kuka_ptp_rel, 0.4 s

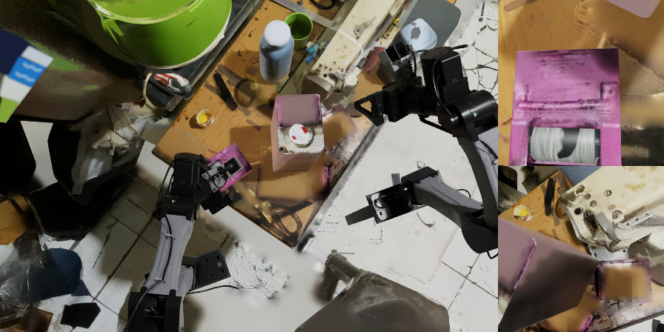R joints 4 58 78 -74 -23 6, 221 -223 301, 50 44 -75, 21 -90 -39, 92. L joints -26 64 31 -28 21 46, 205 152 75, 25 -51 -82, -96 -27 -13, 92. Camera -18 150 1301, 18 -7 -98, -33 -94 0

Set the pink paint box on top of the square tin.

L: PTP_REL {A1 0.17, A2 -0.08, A3 0.04, A4 0.01, A5 0.13, A6 0.11}
